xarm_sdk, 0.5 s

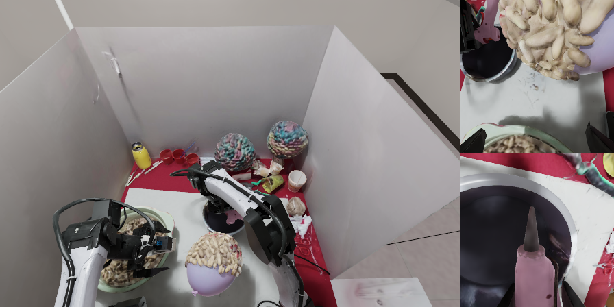R 332 -46 96, 11 -38 -92, 4 -92 38, 39. L 158 147 193, 16 -65 -75, -98 -2 -20, 91. Camera -60 -24 861, 65 -3 -76, -3 -100 1
right.set_servo_cartesian([332.4, -46.0, 95.7, 157.3, -5.0, 4.4])
right.set_gripper_position(362)
left.set_servo_cartesian([158.2, 146.6, 193.2, -165.0, -39.4, -98.5])
left.set_gripper_position(843)

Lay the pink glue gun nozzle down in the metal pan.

right.set_servo_cartesian([332.0, -20.1, 49.0, 152.8, -2.2, 8.9])
right.set_gripper_position(319)
left.set_servo_cartesian([158.3, 146.6, 193.1, -165.0, -39.4, -98.5])
left.set_gripper_position(850)
